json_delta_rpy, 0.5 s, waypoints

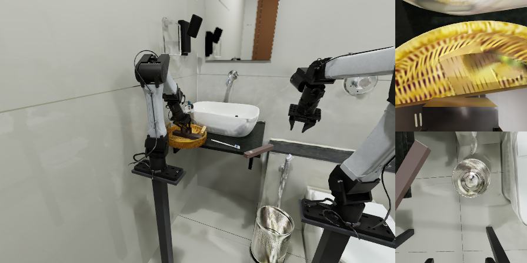R 260 -188 175, 38 6 -92, -6 -99 -9, 39. L 353 360 65, 47 -12 -87, -23 -97 1, 46. Camera -502 -73 429, 86 36 -38, 39 -92 0

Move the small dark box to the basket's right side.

{"right": {"position": {"x": -23.1, "y": -27.5, "z": 36.2}, "rotation": {"roll": 3.3, "pitch": -1.9, "yaw": 10.1}, "grip": 0.42}, "left": {"position": {"x": -0.3, "y": -0.1, "z": -0.4}, "rotation": {"roll": 0.0, "pitch": 0.1, "yaw": 0.1}, "grip": 0.47}}
